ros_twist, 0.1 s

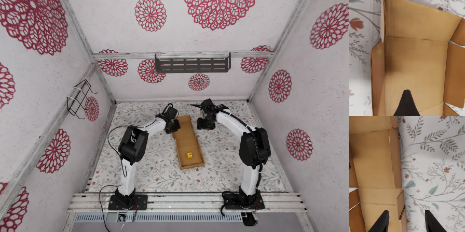R 402 -122 114, 23 21 -95, 10 -98 -19, 49. L 442 42 48, 36 -33 -87, 15 -90 40, 0. Camera -126 41 891, 63 1 -78, -1 -100 -2

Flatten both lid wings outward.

right_twist: {linear: {x: 0.111, y: 0.105, z: -0.050}, angular: {x: 0.42, y: 0.00, z: 0.11}}
right_gripper: {position: 0.050}
left_twist: {linear: {x: 0.008, y: 0.020, z: 0.010}, angular: {x: -0.01, y: -0.04, z: 0.07}}
left_gripper: {position: 0.000}
